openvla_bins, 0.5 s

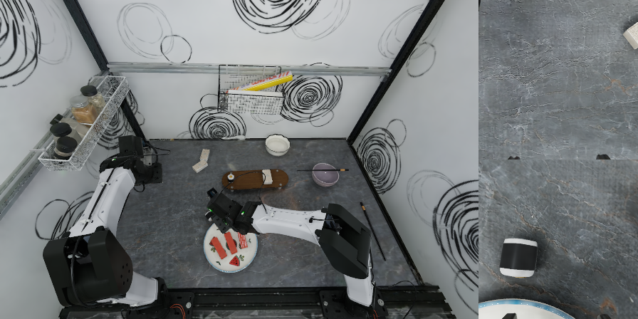R -63 211 779, -34 16 93, 75 -54 37, 54. L -319 61 753, -10 16 98, 99 -10 12, 49. Camera 800, 1 -64 -77

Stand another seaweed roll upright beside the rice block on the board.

115 133 126 125 123 136 152 119 128 125 132 123 119 136
